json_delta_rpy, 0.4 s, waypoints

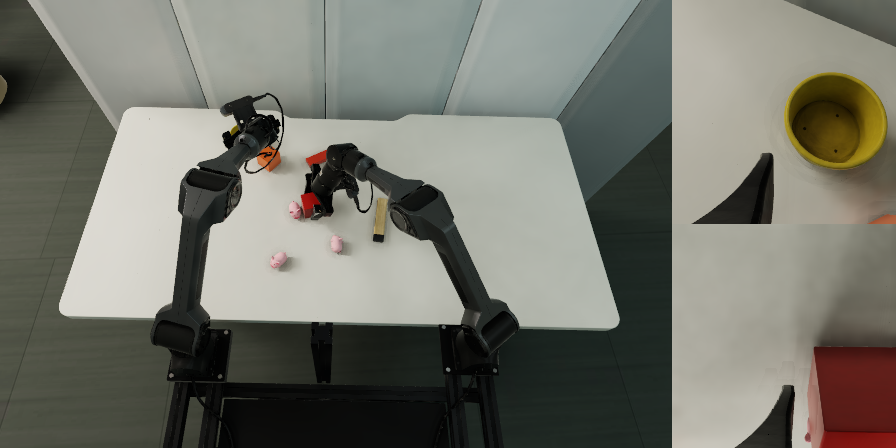R 395 59 31, -10 37 -92, -97 -22 1, 76. L 591 240 96, 59 31 -74, 47 -88 0, 99. Camera -189 25 1021, 47 -3 -88, -2 -100 2

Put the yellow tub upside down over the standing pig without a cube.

{"right": {"position": {"x": 0.6, "y": -2.7, "z": 12.0}, "rotation": {"roll": -0.1, "pitch": -0.5, "yaw": -0.4}, "grip": 0.80}, "left": {"position": {"x": 32.4, "y": 16.4, "z": -36.2}, "rotation": {"roll": 0.2, "pitch": 0.4, "yaw": 0.1}, "grip": 1.00}}
